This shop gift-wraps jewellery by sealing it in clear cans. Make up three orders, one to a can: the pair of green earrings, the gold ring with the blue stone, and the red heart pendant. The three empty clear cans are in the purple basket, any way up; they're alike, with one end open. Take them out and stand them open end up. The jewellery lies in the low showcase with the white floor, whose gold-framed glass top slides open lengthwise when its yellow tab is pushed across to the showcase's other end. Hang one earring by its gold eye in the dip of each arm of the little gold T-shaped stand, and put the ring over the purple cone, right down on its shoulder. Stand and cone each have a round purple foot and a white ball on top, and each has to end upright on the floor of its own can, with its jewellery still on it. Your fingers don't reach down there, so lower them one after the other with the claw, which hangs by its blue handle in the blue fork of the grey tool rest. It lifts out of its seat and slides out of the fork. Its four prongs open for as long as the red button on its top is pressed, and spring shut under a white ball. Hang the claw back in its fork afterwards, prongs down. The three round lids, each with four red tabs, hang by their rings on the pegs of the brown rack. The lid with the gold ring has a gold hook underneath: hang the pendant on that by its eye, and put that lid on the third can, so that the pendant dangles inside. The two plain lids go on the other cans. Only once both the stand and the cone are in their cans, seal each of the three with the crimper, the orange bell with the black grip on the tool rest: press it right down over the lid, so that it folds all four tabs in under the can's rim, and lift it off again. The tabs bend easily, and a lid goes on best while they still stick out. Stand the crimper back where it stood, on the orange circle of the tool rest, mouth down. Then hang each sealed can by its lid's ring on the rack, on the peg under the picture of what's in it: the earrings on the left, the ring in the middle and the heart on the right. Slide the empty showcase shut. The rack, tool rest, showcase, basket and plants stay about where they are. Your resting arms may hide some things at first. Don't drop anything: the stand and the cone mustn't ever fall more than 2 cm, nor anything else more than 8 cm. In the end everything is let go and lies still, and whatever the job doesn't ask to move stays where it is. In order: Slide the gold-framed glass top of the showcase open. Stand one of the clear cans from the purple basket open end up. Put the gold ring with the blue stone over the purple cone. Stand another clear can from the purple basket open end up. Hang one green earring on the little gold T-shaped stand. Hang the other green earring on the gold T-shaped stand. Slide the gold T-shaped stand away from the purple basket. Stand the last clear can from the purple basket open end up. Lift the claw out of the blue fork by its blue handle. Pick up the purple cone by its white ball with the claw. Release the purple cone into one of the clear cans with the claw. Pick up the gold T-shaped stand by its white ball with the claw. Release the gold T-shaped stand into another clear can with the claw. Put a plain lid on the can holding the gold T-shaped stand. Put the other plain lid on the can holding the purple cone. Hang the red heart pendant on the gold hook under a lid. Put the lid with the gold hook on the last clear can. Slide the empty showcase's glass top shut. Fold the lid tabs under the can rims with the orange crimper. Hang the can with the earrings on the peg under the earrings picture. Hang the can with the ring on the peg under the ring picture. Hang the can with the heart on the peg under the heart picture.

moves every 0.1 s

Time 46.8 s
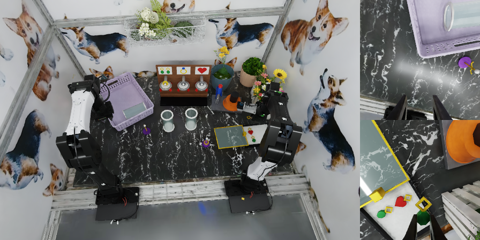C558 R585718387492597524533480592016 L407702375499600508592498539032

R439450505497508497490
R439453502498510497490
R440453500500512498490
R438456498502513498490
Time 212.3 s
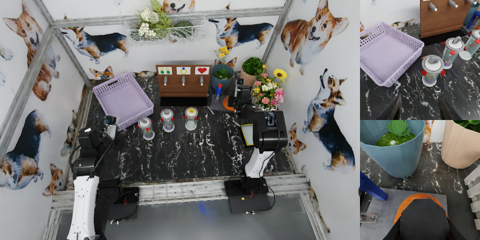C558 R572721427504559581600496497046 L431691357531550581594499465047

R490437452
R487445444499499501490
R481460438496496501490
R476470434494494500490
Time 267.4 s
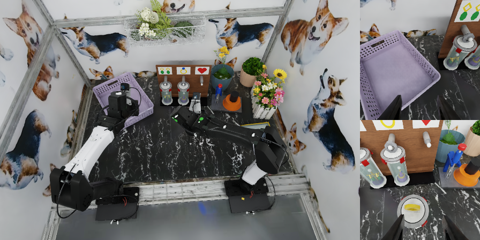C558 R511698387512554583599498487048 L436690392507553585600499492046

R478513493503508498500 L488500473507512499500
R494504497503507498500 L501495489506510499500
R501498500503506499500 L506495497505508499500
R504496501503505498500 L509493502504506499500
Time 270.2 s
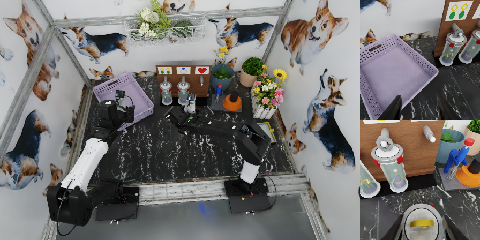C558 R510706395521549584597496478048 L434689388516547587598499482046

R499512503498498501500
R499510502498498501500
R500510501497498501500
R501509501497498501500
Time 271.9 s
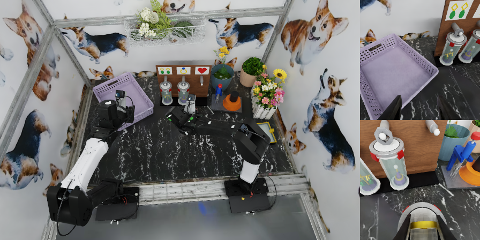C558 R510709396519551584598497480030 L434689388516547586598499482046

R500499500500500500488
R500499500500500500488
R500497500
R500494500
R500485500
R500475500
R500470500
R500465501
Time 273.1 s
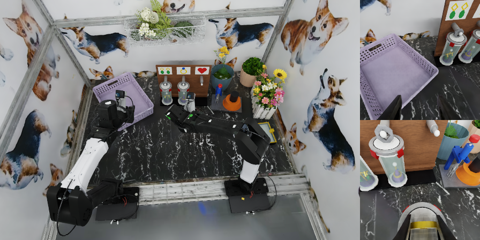C558 R510707395521555581598491481030 L434689388516547586598499482046

R499472504507502505490
R498472504507502505490
R499474504507502505490
R501479502506502504490
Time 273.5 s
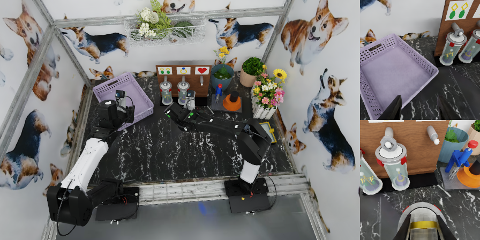C558 R509702396519554582598495481030 L434689388516547586598499482046

R502487501504502502490
R502495501
hold
hold
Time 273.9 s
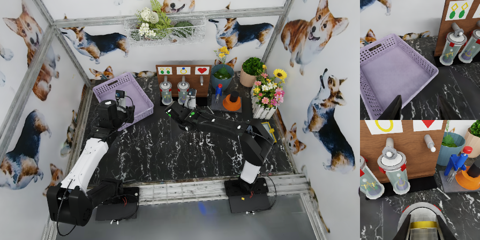C558 R510699396519552584598497480030 L434689388516547586598499482046

R500502501
R499502501
R499503500
R499503500
R499502500
R499503501
R499502501
R499502501
R503501506500498499490
R506500511500497499490
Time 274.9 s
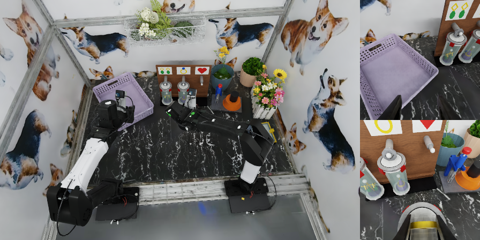C558 R510699397520551584598497479030 L434689388516547586598499482046

R515497523500494499490
R521496531499490499490
R523498535498487500490
R519495537499484501490
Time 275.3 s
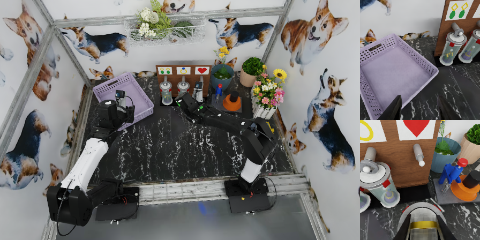C558 R520700407521552583598494480030 L434689388516547586598499482046

R511496535501483503490
R505499534501482503490
R498498529501484503490
R492497528502486503490
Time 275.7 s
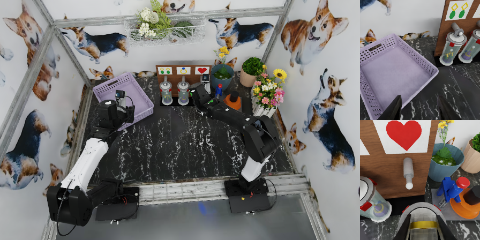C558 R528700418515552584599494486030 L434689388516547586598499482046

R487497526502488503490
R484496527502489503490
R485492523502491504490
R486490518503492504490
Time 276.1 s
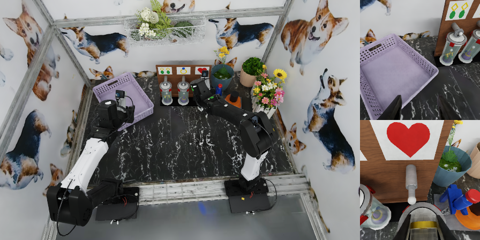C558 R527701424512553584599493490030 L434689388516547586598499482046

R487491512503493504490
R487494508502493504490
R488496507502493504490
R488496506502493504490
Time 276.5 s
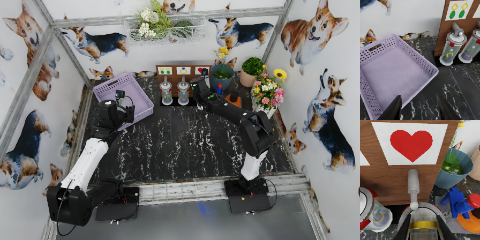C558 R526700425511553584599493491030 L434689388516547586598499482046

R489495506502494504490
R489495506502494504490
R490495505502495504490
R492496504502496503490
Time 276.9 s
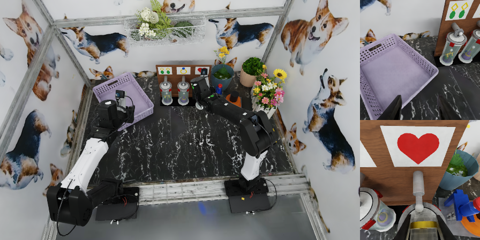C558 R525700426507552585600495495030 L434689388516547586598499482046

R495497503502498502490
R498498502
hold
hold
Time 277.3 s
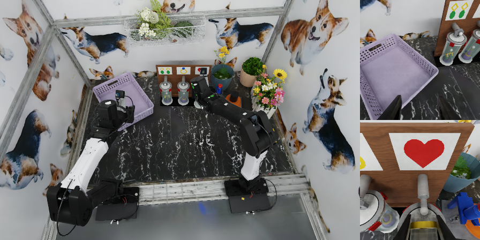C558 R523699426504551586600497497030 L434689388516547586598499482046

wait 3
R502500501
R502500503
R502500504
R502500505
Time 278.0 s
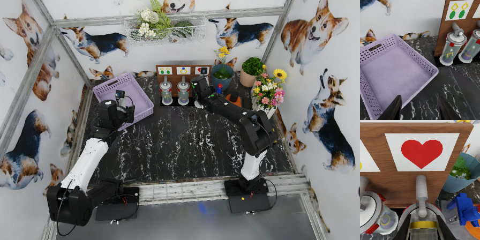C558 R524699427505551586600497496030 L434689388516547586598499482046

R501499504
R500499504
R499499503
R498499502
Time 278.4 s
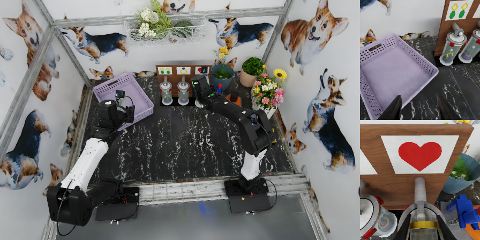C558 R525699428505551586600497496030 L434689388516547586598499482046

hold
hold
hold
hold
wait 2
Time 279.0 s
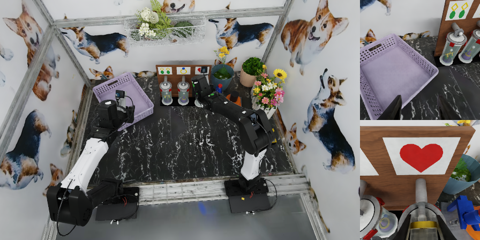C558 R524699429505551586600497496030 L434689388516547586598499482046

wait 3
R500501500
R500500501
R500500503
R500499504
R501499505
R501499505
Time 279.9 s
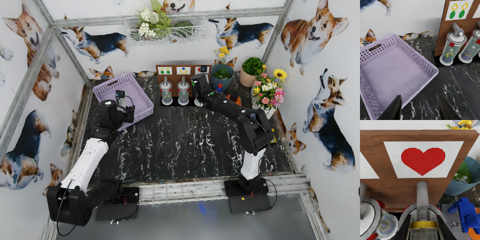C558 R524698430505551586600497496030 L434689388516547586598499482046

R501500506
R501500506
R500501505
R500502505
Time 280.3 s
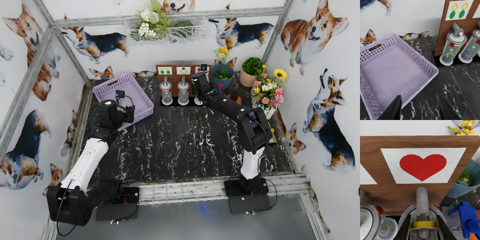C558 R524698432505551586600497496030 L434689388516547586598499482046

R500504503
R501505502
R501505501
R501505501
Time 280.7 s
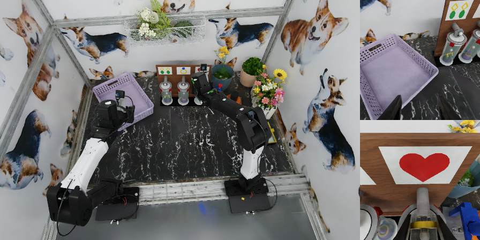C558 R524699433505551586600497496030 L434689388516547586598499482046

R501504500
R501503500
R501502500
R501502500
R501502500
R501502500
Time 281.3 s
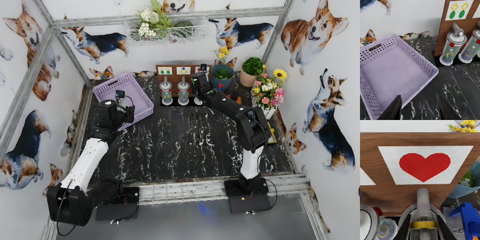C558 R524699433505551586600497496030 L434689388516547586598499482046

R501503499
R501503499
R501504499
R501504498
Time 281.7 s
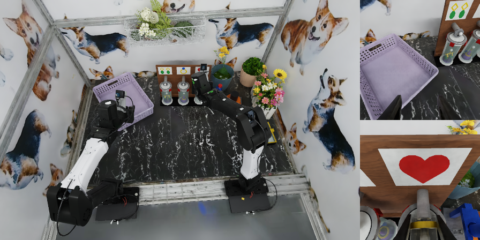C558 R524699434505551586600497496030 L434689388516547586598499482046

R501504498
R501503499
hold
hold
hold
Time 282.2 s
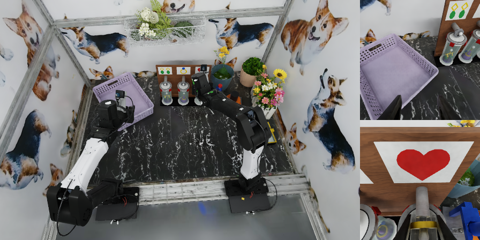C558 R524700433505551586600497496030 L434689388516547586598499482046

R500500500500500500517
R500500500500500500517
R500500500499500500513
R501505497497500498500
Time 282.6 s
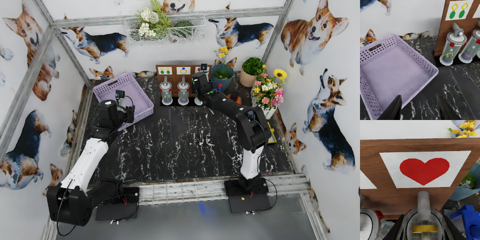C558 R524699434504549587600499496046 L434689388516547586598499482046

R501506496496500498500
R501506496497500498500
R500503493497500498500
R498500490
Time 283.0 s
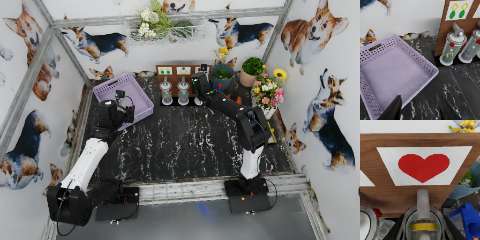C558 R524700434505550586600498496046 L434689388516547586598499482046

R498493481
R499485472
R498482456
R498483445
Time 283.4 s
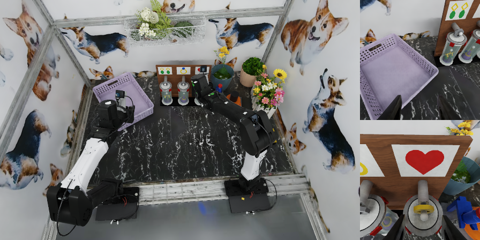C558 R523696426504551586600496498046 L434689388516547586598499482046

R499494437
R500503434498502501500
R502510433498503500500
R503512434498504500500
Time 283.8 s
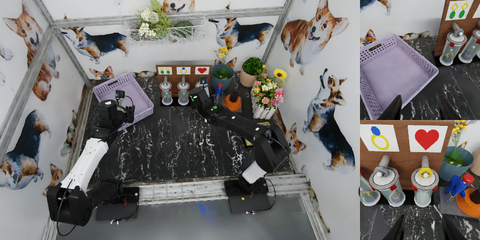C558 R521694405501551586600497500046 L434689388516547586598499482046

R505510448499505500500
R507508461499505500500
R509507479499505500500
R509507488499505499500
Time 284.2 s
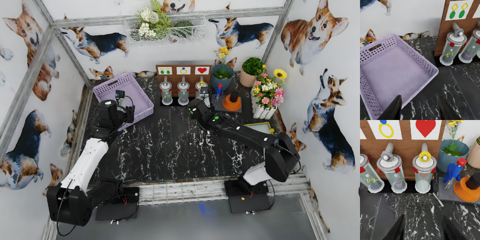C558 R521695394502551586600498499046 L434689388516547586598499482046

R507507493499504499500
R506506494499503499500
R505506494
R505506494
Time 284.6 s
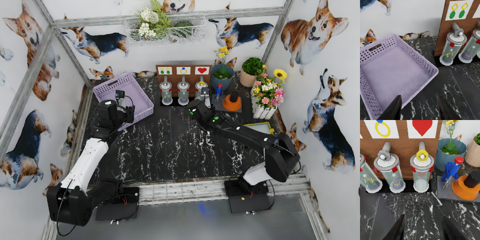C558 R522695393504551586600497497046 L434689388516547586598499482046

R504505495
R503502497
hold
hold
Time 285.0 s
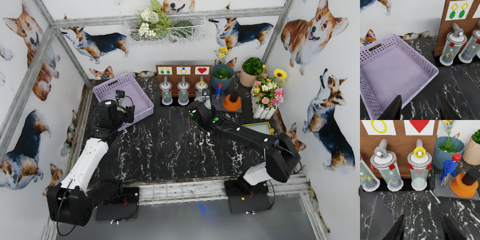C558 R523696393505552586600497496046 L434689388516547586598499482046

hold
hold
hold
hold
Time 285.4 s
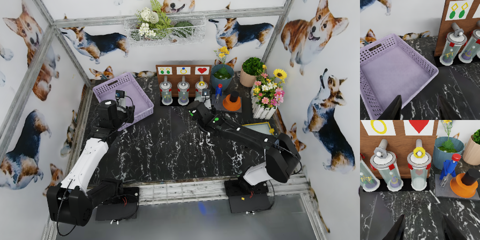C558 R523696393505551586600497496046 L434689388516547586598499482046

hold
hold
hold
hold
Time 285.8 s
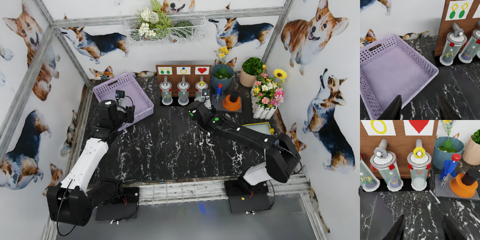C558 R523696393505551586600497496046 L434689388516547586598499482046

hold
hold
hold
hold
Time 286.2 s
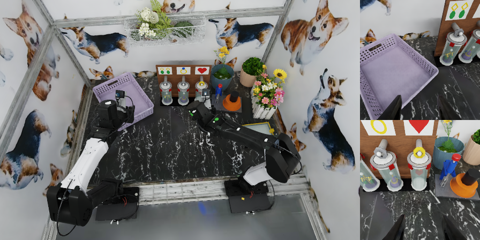C558 R523696393505551586600497496046 L434689388516547586598499482046

done
